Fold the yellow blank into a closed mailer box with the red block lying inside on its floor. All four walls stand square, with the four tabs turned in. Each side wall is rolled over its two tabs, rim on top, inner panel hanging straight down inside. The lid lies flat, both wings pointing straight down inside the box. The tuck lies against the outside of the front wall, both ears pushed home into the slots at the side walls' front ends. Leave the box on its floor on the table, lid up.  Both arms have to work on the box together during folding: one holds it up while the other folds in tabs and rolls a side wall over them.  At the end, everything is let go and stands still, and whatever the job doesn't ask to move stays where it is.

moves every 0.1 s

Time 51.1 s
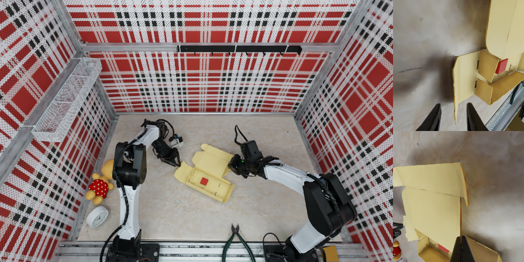C551 R539712362458582539574556463001 L477717367551582474572442461032

L510519496
L510517497
L510517497
L510516497
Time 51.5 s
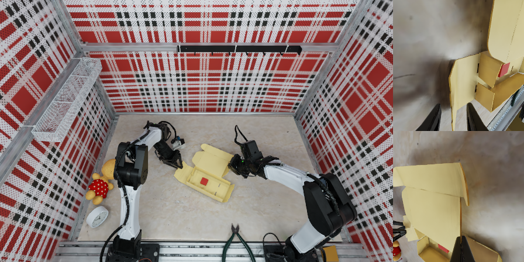C551 R539712362458582539574556463001 L479719365551581473572442461032

L508514497
L506512499
L504510499
L503509499499499500468
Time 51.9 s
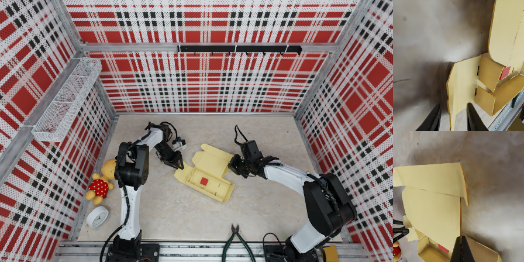C551 R539712362458582539574556463001 L480720365552581473572442461023

L503509498498499500468
L503509498498499500488
L503508499
L503508499
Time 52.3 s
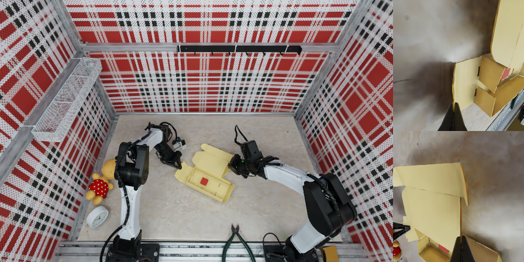C551 R539712362458582539574556463001 L480721365552581473572442463002

L503507499
L503507499
L503507499
L503507499
L503507499
L503507499
L503507499
L503507499
L503507499
L503506499
L503507499
R499500500496500493499 L503507499
R498499501493500486499 L503506499
R498499502490500481499 L502507499
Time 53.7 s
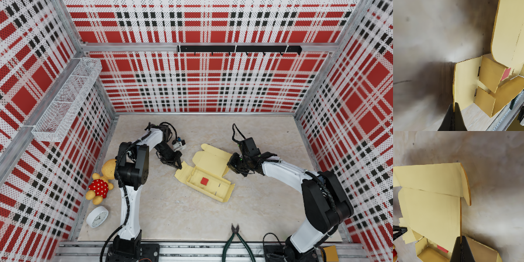C551 R539711362464586535578549460001 L480721365552581474572442463002

R498499501490500478499 L502506498
R498500501490501478499 L502506498
R499500501490501478499 L502506498
R499500501490501477499 L502506498
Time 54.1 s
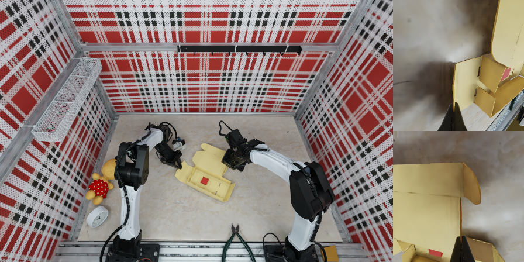C551 R538710364484596524587525457001 L480721366552581474573442464002

R499500500490501477499 L502506497
R499501499490502477499 L501507497
R500501499490502477499 L501507497
R501501498493502484499 L501506497
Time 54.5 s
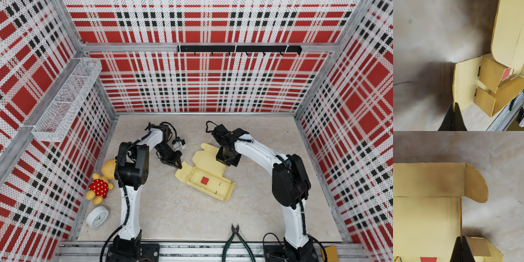C551 R537710365506599512590500457001 L480721366553581474573442464001

R502501497497502490499 L501506496
R503500496500502496499 L501506496
R503501496500502497499 L501506496
R503501497500502497499 L501506496
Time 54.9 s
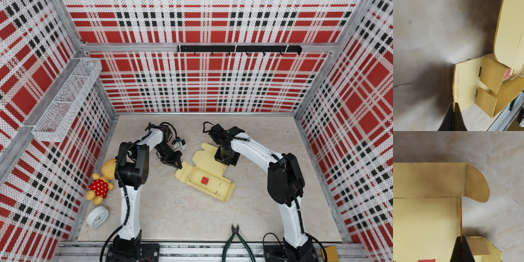C551 R536710365510599511590496457001 L480721366553581474573441464002

R503501497500502497499 L501505496
R503501497500502498517 L501504496
R503501497500502498517 L501504496
R503501497499501498512 L500504496
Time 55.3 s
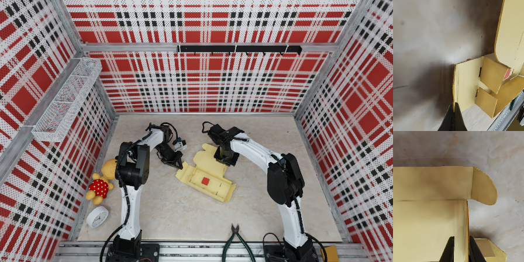C551 R536710366510599513589497455017 L481721365553580474571440463002

R504501496 L498504498
R504501496 L496504498
R503501496 L496503499
R501491495 L496503499
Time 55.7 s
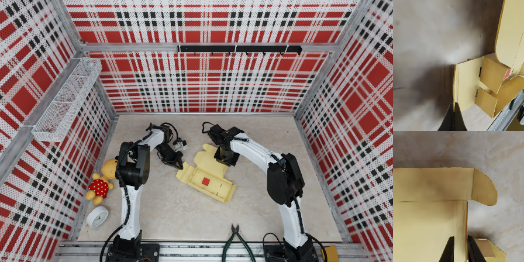C551 R537710365511599512589495455017 L482721365554580473571440463002

R499481495 L496503499
R497471496 L496503499
R496466496 L496503499
R499476495 L496503499
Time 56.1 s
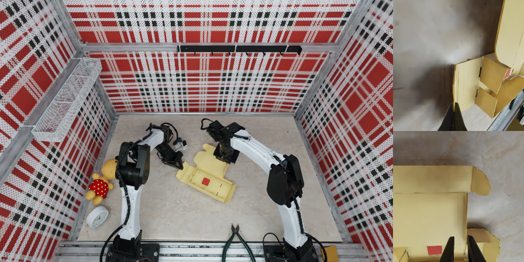C551 R535702365511599513590496456017 L482722365554580473571440463002

R501487495 L496503499
R511496502503500504500 L496503499
R518498512508499509500 L496503499
R522496519512498514500 L496503499
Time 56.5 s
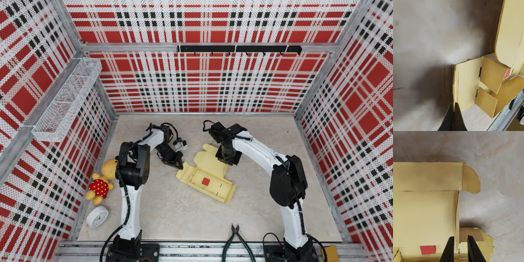C551 R539704363511599511589495455017 L482722365554580473571440463002

R521486531518498519500 L496503499
R516482536521496521500 L496503499
R510483534521494520500 L496503499
R502486528517494516500 L496503499
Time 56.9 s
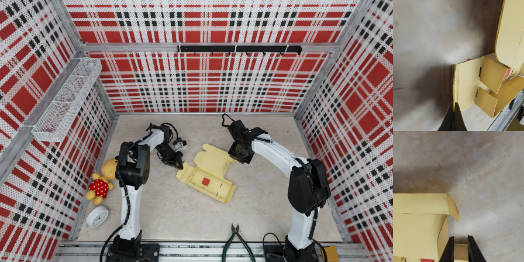C551 R549704369499597524588513454017 L482722365554580473571440463002

R497489521516493518511 L496503499
R495491514515493520511 L496503499
R497491508516493523506 L496503499
R498487511518494524500 L496503499
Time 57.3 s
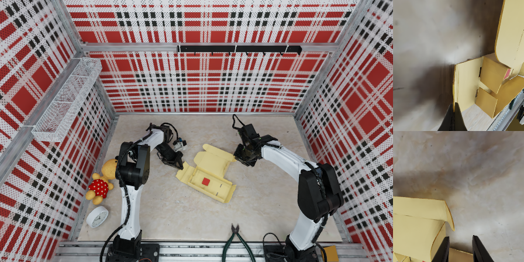C551 R552707369484594531585528456028 L482722365554580473571440463002

R493483514516494520500 L496503499
R490482515516494519500 L496503499
R490483515516493518500 L496503499
R495486510515494517500 L496503499
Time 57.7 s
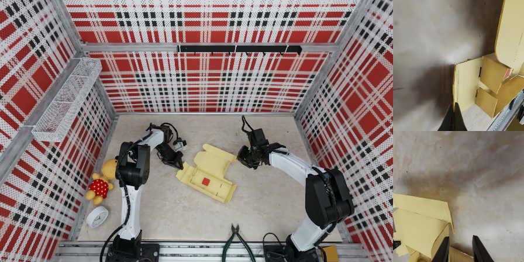C551 R553708369471588537581544460028 L482722365554580473571440463002

R497485510515494517500 L496503499
R496483511517494518500 L496503499
R495482510517494518500 L496503499
R493480511515494514500 L496503499
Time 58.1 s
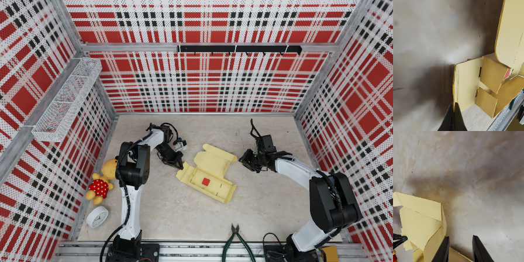C551 R555711368460582542574555462028 L482722365554580473571440463002

R491477513513494510500 L496503499
R491476513512495507500 L496503499
R493479510511495505500 L496503499
R494480509510496504500 L496503499
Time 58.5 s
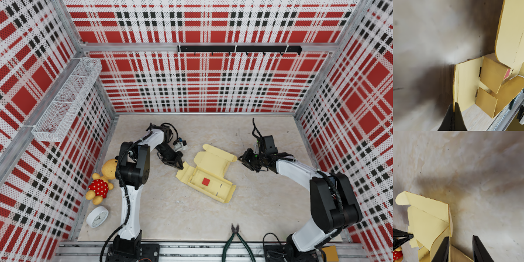C551 R554709370456578545572560466028 L482722365554580473571440463002

R495481508509496504500 L496503499
R497484506507497503500 L496503499
R498491504505498502500 L496503499
R499497501 L496503499
